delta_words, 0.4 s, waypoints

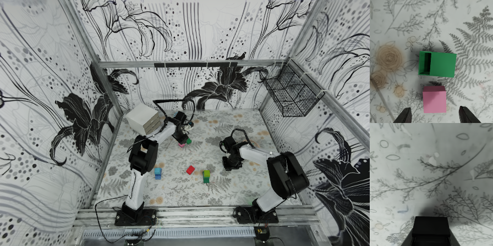R 260 883 372, -2 100 2, 100 2 2, 31. L -25 837 546, 22 96 19, 66 0 -75, 48. Camera 906, -1 77 64, 100 1 0

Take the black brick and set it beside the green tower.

R right 4 down 11 near 6 tipnear 2 ccw 1 tipright 1 close 31 L left 7 down 17 near 5 tipnear 2 ccw 1 tipleft 1 close 1
